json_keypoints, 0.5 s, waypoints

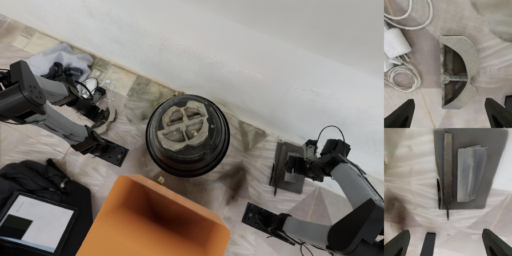R 243 -415 173, -2 1 -100, 12 -99 -1, 91. L 131 525 104, 3 1 -100, -17 -99 -1, 90. Camera 62 -13 997, 20 9 -98, 39 -92 0
{"right": {"points": [244.9, -415.6, 292.6, 236.0, -359.7, 173.1, 249.5, -470.1, 172.2]}, "left": {"points": [127.9, 524.4, 224.3, 121.7, 471.1, 103.8, 140.3, 579.2, 104.9]}}

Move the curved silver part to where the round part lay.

{"right": {"points": [246.9, -415.5, 294.9, 238.5, -359.5, 175.1, 252.1, -470.8, 174.6]}, "left": {"points": [118.6, 518.4, 208.5, 108.3, 462.6, 89.2, 126.3, 571.5, 87.8]}}
